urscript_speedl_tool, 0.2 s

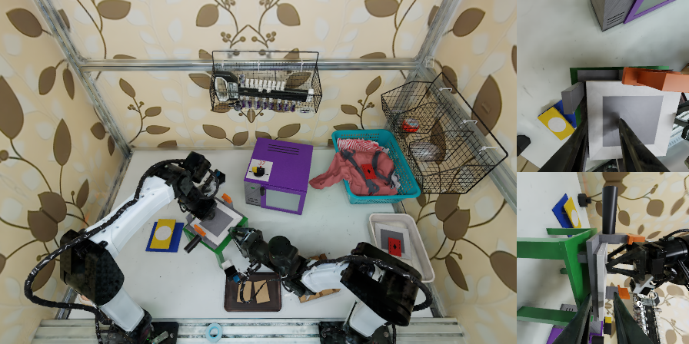R -85 748 369, -81 10 58, -9 -99 6, 26. L -171 738 436, 18 97 15, 80 -5 -60, 40. Camera 907, -1 78 63, 100 1 0

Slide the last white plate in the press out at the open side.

speedl(in_tool([0.000, 0.000, 0.000, 0.00, 0.00, 0.00]), a=5) # right
rq_move(185) # right
speedl(in_tool([-0.003, 0.057, 0.004, 0.00, 0.00, 0.00]), a=5) # left
rq_move(147) # left
